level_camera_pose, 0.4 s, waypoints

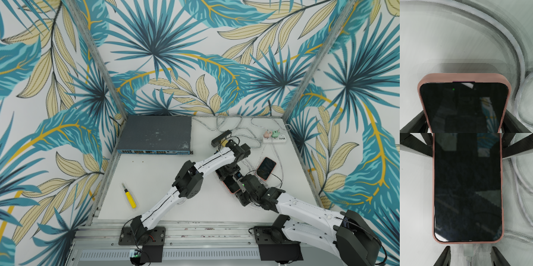R 219 861 293, -25 88 41, 85 -1 53, 42. L 155 864 390, -4 100 -3, 85 4 53, 74. Camera 897, 1 78 62, 100 -1 0
R555715323475588541585499553042 L539716347496600497585504553074

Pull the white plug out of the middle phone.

R554715323475588541585499553041 L539714348499600499585502553060
